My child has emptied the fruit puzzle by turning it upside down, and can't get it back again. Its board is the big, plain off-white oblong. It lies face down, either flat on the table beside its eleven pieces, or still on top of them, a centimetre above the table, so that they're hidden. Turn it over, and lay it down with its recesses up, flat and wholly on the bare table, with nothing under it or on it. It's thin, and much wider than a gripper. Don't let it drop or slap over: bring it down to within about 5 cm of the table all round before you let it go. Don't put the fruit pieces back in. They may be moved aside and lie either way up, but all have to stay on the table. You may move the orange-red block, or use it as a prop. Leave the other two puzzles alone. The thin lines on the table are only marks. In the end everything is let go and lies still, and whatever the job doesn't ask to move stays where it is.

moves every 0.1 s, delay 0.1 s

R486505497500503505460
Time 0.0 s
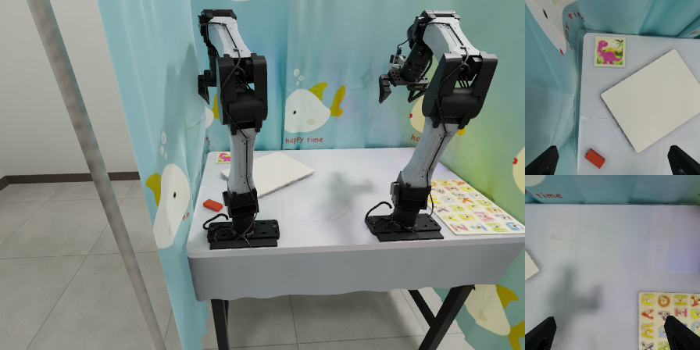C530 R610564470496588548600502504094 L472562463496587549600500509095

R472510494500505510460
R461513490501507514466
R457510490503509516486
R457508491504512517493
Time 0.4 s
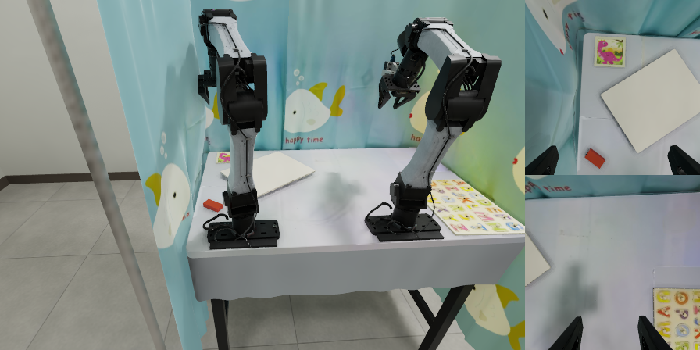C530 R602569467491589545600509501046 L472562463496587549600500509095

R457508494503513518500
R457509495503513519500
R458510496503514519500
R459509496503514519500
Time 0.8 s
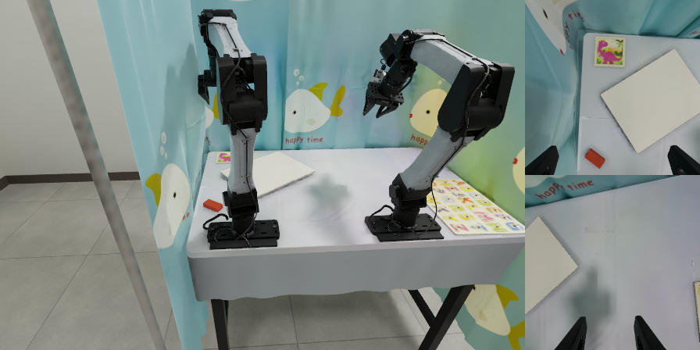C530 R586575463481586547596526493042 L472562463496587549600500509095

R459508497503514519500
R460508498503515519500
R461509499503515518500
R461510499504515518500
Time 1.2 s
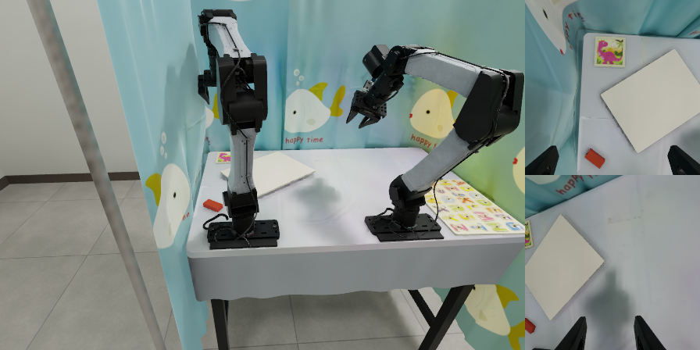C530 R572581458471583547590541484042 L472562463496587549600500509095

R462509500504516519500
R462509501504516519500
R462508503505516520500
R462509503505516520500
